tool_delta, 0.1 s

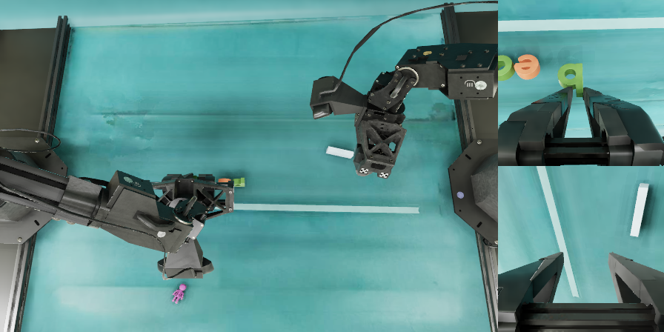R 196 611 178, -8 94 -34, 21 35 91, 36. L -105 640 149, -3 86 51, -100 -3 0, 6. Camera 692, -1 96 27, 100 1 0

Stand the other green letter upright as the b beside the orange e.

R500500500500500500501 L500495497502500499494
